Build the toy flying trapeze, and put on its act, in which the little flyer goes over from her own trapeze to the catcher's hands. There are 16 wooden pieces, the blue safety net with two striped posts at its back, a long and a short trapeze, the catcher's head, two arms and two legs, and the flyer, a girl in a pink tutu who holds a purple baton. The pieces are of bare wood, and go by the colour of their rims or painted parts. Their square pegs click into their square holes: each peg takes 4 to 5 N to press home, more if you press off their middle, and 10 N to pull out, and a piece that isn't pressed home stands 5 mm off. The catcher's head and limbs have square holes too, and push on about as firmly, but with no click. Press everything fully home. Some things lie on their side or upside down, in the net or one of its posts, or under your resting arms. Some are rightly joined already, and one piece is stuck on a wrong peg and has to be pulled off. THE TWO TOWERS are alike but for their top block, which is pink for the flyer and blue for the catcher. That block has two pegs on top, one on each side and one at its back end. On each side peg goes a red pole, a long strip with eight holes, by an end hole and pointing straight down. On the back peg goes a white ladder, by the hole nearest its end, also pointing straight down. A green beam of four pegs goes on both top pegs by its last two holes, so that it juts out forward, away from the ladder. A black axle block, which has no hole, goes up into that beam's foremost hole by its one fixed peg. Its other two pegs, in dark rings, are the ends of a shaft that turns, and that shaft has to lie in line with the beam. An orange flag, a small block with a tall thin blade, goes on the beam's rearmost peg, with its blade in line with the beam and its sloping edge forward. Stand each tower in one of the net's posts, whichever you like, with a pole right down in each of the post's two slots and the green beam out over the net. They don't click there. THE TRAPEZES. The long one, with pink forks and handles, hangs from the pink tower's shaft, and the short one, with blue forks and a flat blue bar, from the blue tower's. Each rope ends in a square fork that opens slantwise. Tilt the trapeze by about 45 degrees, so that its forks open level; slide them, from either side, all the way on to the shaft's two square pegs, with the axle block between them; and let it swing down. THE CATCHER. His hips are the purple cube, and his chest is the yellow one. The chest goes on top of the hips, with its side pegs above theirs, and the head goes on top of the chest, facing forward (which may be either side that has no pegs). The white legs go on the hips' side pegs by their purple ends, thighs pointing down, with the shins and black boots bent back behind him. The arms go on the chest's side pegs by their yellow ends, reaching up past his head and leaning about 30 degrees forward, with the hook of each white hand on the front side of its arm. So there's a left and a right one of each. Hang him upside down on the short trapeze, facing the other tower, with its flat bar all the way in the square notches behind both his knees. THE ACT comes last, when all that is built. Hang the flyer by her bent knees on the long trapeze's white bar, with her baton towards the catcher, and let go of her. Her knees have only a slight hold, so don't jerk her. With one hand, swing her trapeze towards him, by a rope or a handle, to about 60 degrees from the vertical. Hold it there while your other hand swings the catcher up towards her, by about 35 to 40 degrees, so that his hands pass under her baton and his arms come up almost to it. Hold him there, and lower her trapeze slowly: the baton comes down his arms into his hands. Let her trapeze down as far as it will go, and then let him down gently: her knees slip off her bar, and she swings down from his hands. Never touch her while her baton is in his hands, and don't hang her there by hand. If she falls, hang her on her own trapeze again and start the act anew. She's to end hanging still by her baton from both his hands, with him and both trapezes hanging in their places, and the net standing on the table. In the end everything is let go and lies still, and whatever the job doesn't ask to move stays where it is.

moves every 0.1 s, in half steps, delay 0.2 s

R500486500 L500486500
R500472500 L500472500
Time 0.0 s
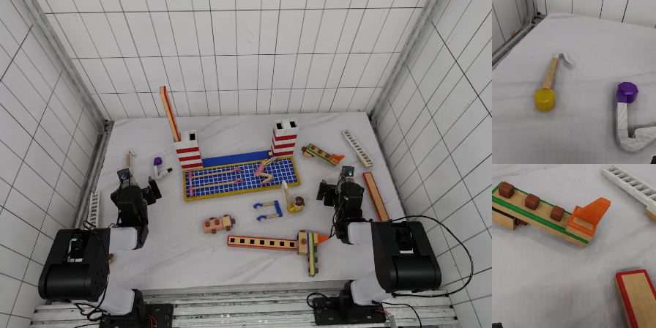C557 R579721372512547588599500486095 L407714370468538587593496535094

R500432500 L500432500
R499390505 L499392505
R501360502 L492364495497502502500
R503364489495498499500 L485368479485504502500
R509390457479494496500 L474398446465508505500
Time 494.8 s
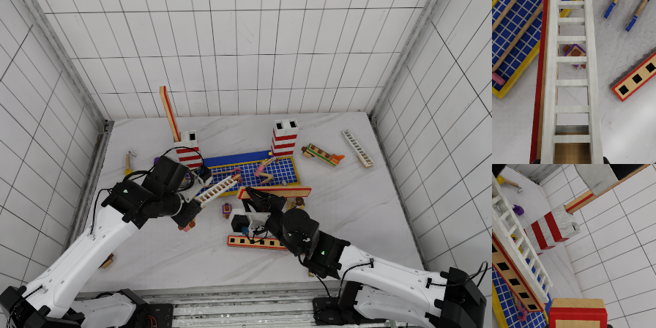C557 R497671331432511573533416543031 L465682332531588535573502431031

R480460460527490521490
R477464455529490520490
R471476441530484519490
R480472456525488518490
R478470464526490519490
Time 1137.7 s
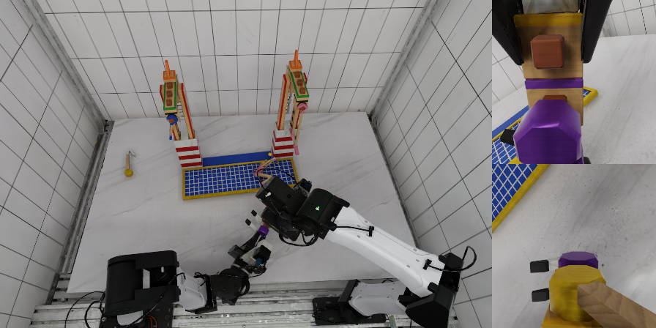C557 R518687324478591535579537452031 L512701321550503586579538452011

R498500497
hold
R498500497
R497500495
R497500495
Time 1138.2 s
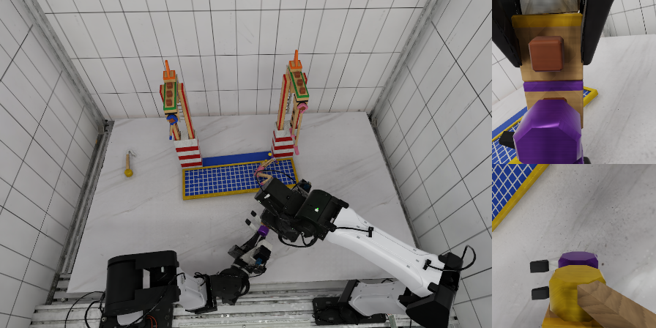C557 R518687324478591535579537452031 L512701321550503586579538452011

R497500495
R497500495
R497500495
R495500491496498505490
R492502486494496506490 L498500501
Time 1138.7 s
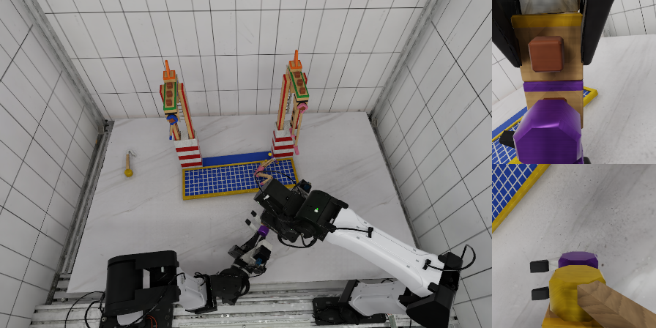C557 R518687323479591536579537451031 L512701321550503586579538452011

R490502483494494506490 L499502503
R489502481493494507490 L498502504499498503490
R490502483493494507490 L498502504
R492502486494496506490 L498504504
R495502491496498505490 L499502503
R500500496498498504490 L498502501
R502500499501500502490 L500502500499500503490
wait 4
R495500491496498505490 L498502501
R492500486494496506490 L498504504
R492500484493496507490 L496506505498496504490
R491500482493496507490 L494510506499496505490
R492498484494496506490 L494512506499496505490
R492498484494496506490 L494514506498496508490
R494498483494494506490 L493516507498496508490
R494498483494494506490 L491518508498494508490
R494496483494496506490 L491520508497494511490
R494496483494496506490 L489520509497494511490
R494496483494496506490 L488522507497494511490
R494496483494494506490 L486522508497494511490
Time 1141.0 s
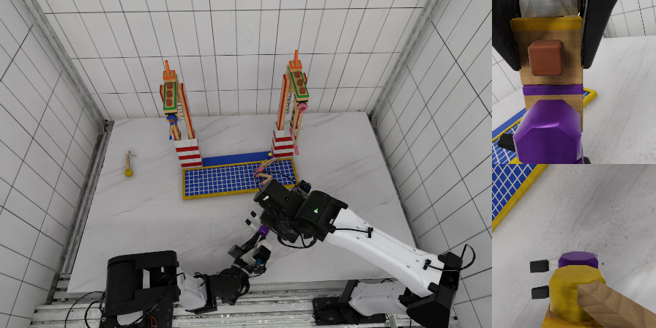C557 R518687323479591535579537451031 L512701320551503586579538452011

R494496483494494506490 L486522508497494511490
R494496483494494506490 L486522508497494511490
R491498482494494506490 L491516508498494508490
R487500480493492507490 L494510506499496505490
R486500478491492508490 L497506507
R484502474489492509490 L499502505499498503490
R484502474491492508490 L499502505
R485502476491492508490 L499502505
R489500481493494507490 L499502503
R495498491496496505490
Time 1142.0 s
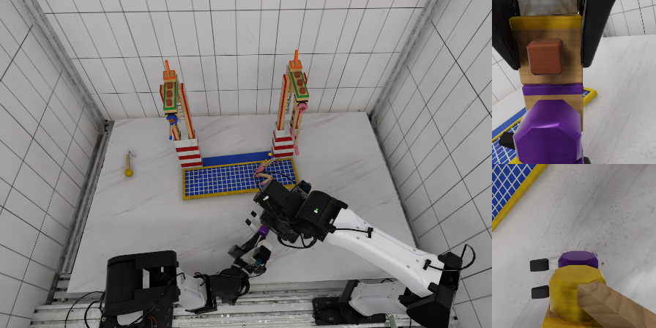C557 R517687322478591534579537452031 L512701320551504586579538452011

R497498495498498504490 L501500502
R500498500499500503490 L500500500500500500490
R503496505503502501490 L500500500
R503496505
R502496503
R501498502
R502498503
R502498503
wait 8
R500498500
R498498497
R497498495
R497498495
R488500484496496500490 L499500503
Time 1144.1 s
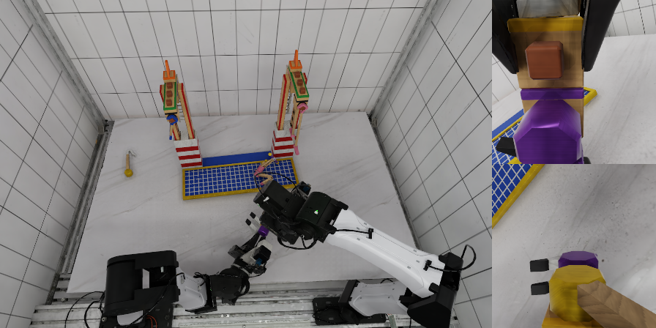C557 R517687322478591535579538451031 L512701320551504586579538452011

R481502472490492504490 L500502504499498503490
R475502463485488507490 L499502505
R470504455482486509490 L498504508
R471504457482486509490 L498504508
R471502457482486509490 L498502508
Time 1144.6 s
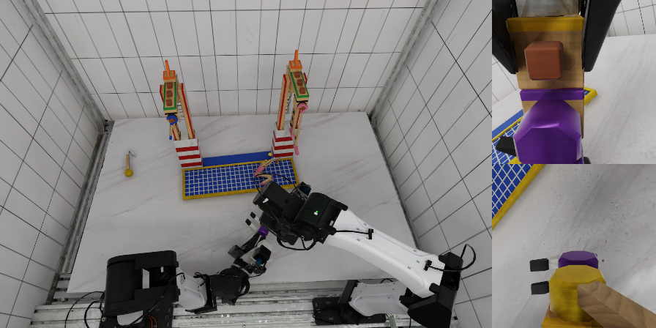C557 R517687322478591535578538451031 L512701320551504586579538452011

R469502458482486509490 L498504508
R471502459482486509490 L498502508
R471502459482486509490 L498502508
R476502465485488507490 L499502505
R481502472489490505490 L499502505
R484502477490492504490 L499502503
R487500482492492502490
R490500487496494500490 L501500502
R493500493497496499490 L500500500500500500490
R496500498499498498490 L500500500
R496500498
R495500496
R494500494
R494500494
R494500494
R494500494
R494500494
R495500496
R495500496
R495500496
R495500496
R495500496
R495500496
R495500496
R496500498
R496500498
R498500497
R498500497
R496500498
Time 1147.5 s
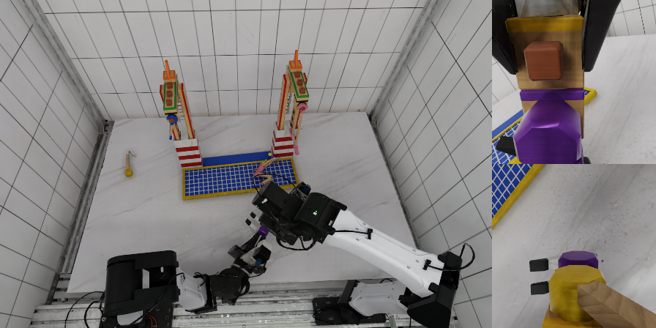C557 R517687322479591535579537451031 L512701320551504586579538452011

R490500487497496502490 L502500499
R484500477493494504490 L503500501
R477502470488490507490
R472502461485486509490 L504500502
R473504463483486510490 L504500502
R473504463483486510490 L504502502
R473504463483486510490 L504500502
R473504463483486510490 L504500502
R475504466485488509490 L502504503499500503490
R478502471488488507490 L500508504499498505490
R478502471488488507490 L500508504
R478502471486488508490 L500508504
R475504466483490510490 L499502505499498503490
R473504463481490511490 L498496508500496500490
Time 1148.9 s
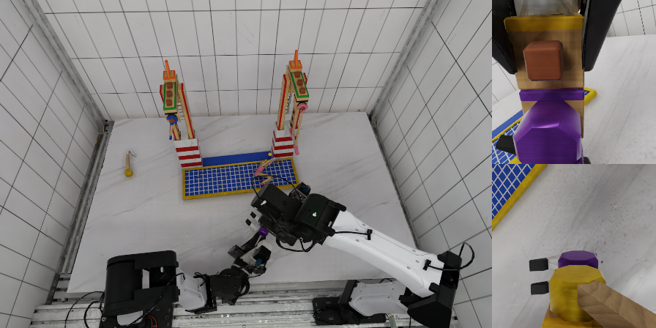C557 R517686322480591536579537451031 L512701320551504586579538452011

R473504463481490511490 L498496508
R473504463481490511490 L498498508
R476504468483492510490 L495502510
R479504473486494508490 L491506512499492503490
R481504472486494508490 L493506511499492503490
R478504471486492508490 L493506511499492503490
R476504468485488509490 L499504505499498503490
R473504463483484510490 L505502501500502500490
R473504463483484510490 L504502502
R474506465483484510490 L504502502
R478504471486488508490 L504502502
R481504476488490507490
R484504482491492505490 L503502501
R485504483491492505490
R490502487493496504490 L500502500
R493502493497498502490
R495502496 L500502500500498500490
R495502496
R495502496
R495502496
R495502496
R495502496
R495502496
R495502496
R495502496
R494502494
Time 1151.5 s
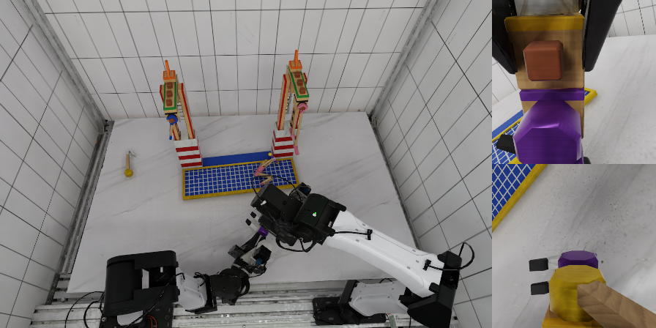C557 R517686322480591536579537451031 L512701320551503586579538452011

R494502494
R495500496
R495500496
R495500496
R495500496
R495500496
R496500498
R496500498
R497500499497496502490
hold
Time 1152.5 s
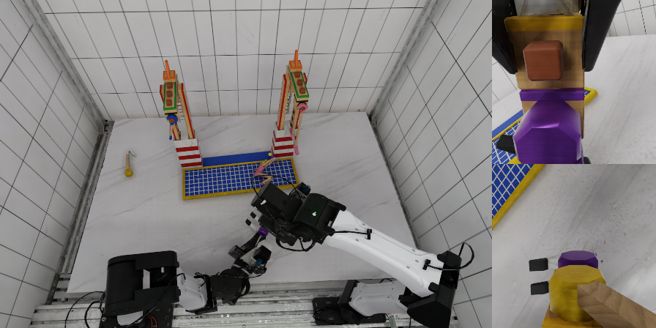C557 R517687322480591536579537451031 L512701320550503586579538452011

hold
R500498500499494503490
hold
hold
hold
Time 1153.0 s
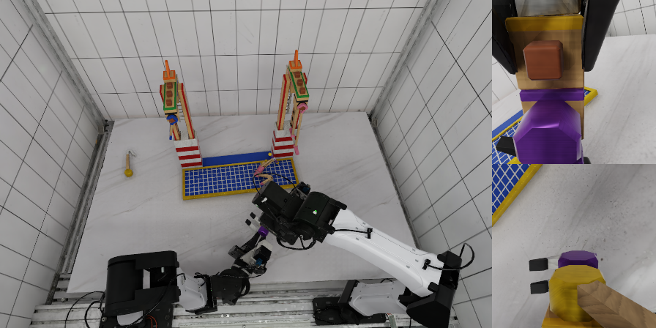C557 R517687322478592533579537451031 L512701320550503586579538452011

R500498500
hold
hold
hold
hold
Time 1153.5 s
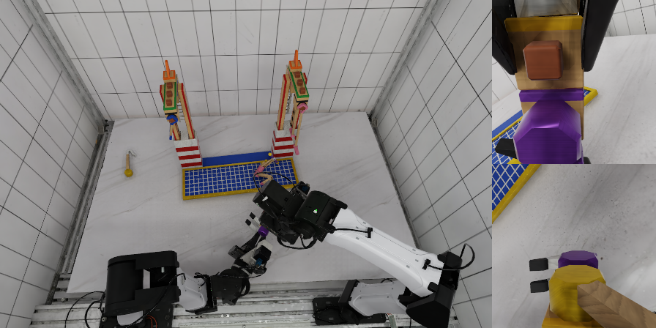C557 R517687322478592533580537452031 L512701320550503587579538453010

R492500486497496502490 L501498502
R482502474491492505490 L503498501
R476502465485488507490 L504498502500502500490
R470502455482484509490 L505498504
R471502457483484510490 L505498504
R471502457483486510490 L504498502
R471502457482486509490 L504498502
R471502457483486510490 L505498504
R474502462486486508490 L503504505499502503490
R477500467488488507490 L500508504499500505490
R477500467488488507490 L500508504
R477500467488488507490 L500508504
R474502462484490508490 L498502508499498503490
R474504457480492510490 L495494510500496500490
R474504457480492510490 L495494510
R474504457480492510490 L495494510
R478502464485494509490 L493500511499494503490
R481502469488496507490 L489506513500492504490
R481502469488496507490 L489506513500494504490
R481502469488494507490 L489506513500494504490
R477502462485490507490 L498502508499498503490
R472502458484484508490 L505498501500504500490
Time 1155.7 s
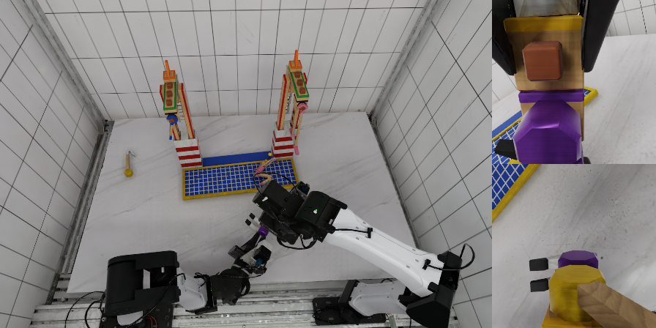C557 R517687322478592533580537452031 L512701320550503587580538453011

R472502458482484509490 L505498501
R472502458484484508490 L504498502
R477502467487488506490 L504498502
R482502474490492506490 L501498502
R485500479491494505490
R487500482493494504490
R492500486496496500490 L500498500
R495500491498498501490
R498500497500502500490 L500498500500500500490
R498498497
R498500497
R498500497
R498498497
R498500497
R498500497
R498500497
R498500497
R498498497
R498498497
R498500497
R498500497
R498500497
R498500497
R490500487494496501490
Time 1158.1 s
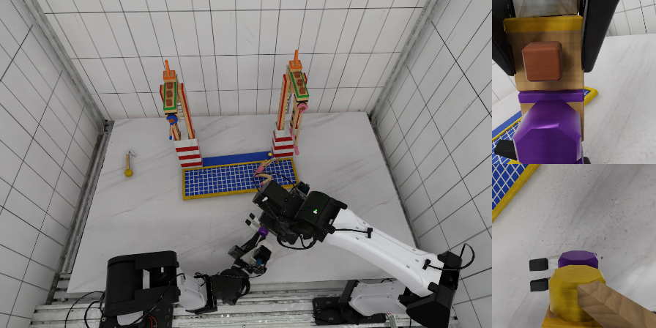C557 R517687322478592533580537452031 L512701320550504587579538453010

R483500475490492504490 L503500501
R476502465485488507490 L504500502500502500490
R471502457481484511490 L505498504
R469502458481484511490 L505500504
R471502459481484511490 L505500504
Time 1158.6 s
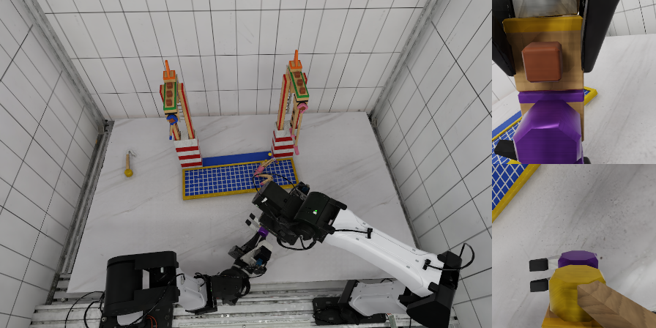C557 R517687321478592534580536452031 L512701320550504586579538452010

R471502459481484511490 L505498504
R471502459481484511490 L505500504
R474502465485484509490 L503504505499502503490
R478500471488486507490 L499510505499500505490
R477500470488486507490 L500510504
R477500470488486507490 L500510504
R475502463483488510490 L496502509500498500490
R473502460480492513490 L494494513501494497490
R473504460480492513490 L494494513
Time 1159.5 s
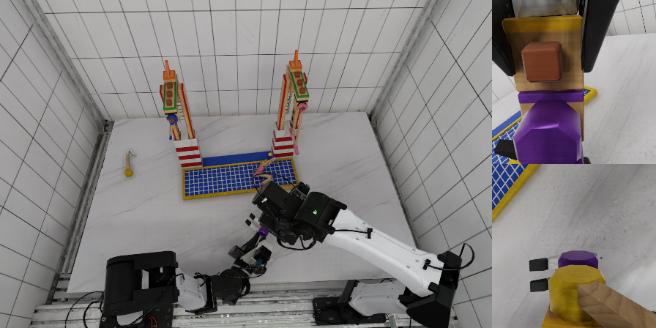C557 R517687321478592534580536452031 L512701320550504586579538452010

R473502460480490513490 L493494511
R477502467483492510490 L491502512501494502490
R482502474488494507490 L488508515500492504490
R482502474488494507490 L488508515500492504490
R482502474488492507490 L488508515500492504490
R476502465485486509490 L498502508501498502490
R471502459483480510490 L508498502500504500490
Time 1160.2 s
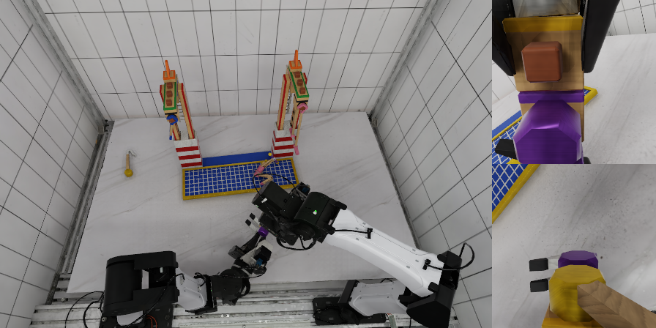C557 R517687321478592534579537451031 L512701320550504586579538452010

R471502459483480510490 L507498503
R471502459483480510490 L505498504
R476502468486484508490 L504500502
R480502475490488506490
R483502480491490505490 L502500503
R486500485493492504490 L501500502
R491500489495494503490 L501500502502500499490
R494500494497496502490 L499500503
R497500499500498500490 L498500501
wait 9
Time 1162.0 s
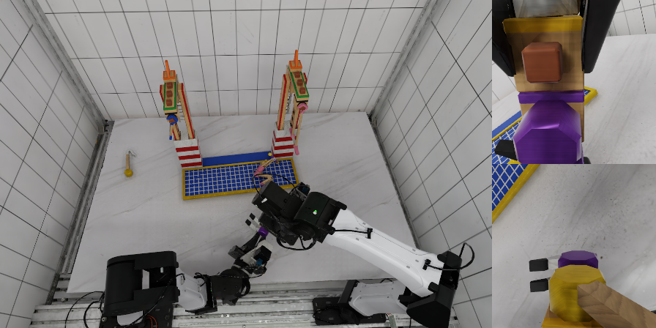C557 R517687321478592534579537451031 L512701320550504586579538453010

hold
hold
hold
hold
R500500500497500499523
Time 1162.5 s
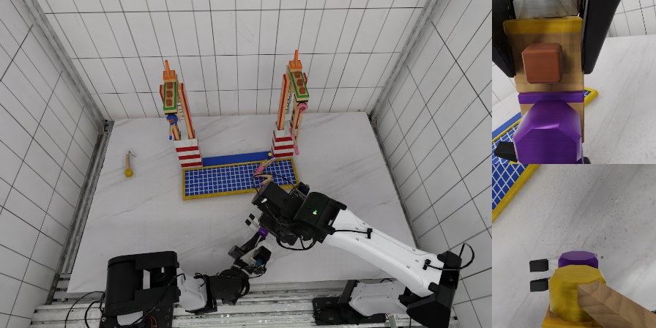C557 R516687321478592534580537452031 L512701320550503586579538453011

R500500500497500499523
R500500500499500498521
R522508521508510490500 L503490493499502494490
R533512531511514487500 L505480490500502488490
R536512536513516483500 L505480492500502488490
R541500533513516483500 L505480492500502488490
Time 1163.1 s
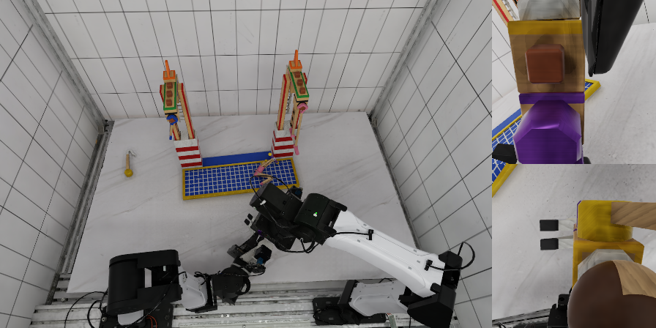C557 R511685316468592525580540455053 L511704322549506587578542453011

R547486530515518482500 L503478493500502488490
R555462520515518482500 L504478491500502488490
R563446511514518480500 L504480491500502488490
R568450512514520480500 L502478492500502488490
R568460515513522478500 L503478493500500488490
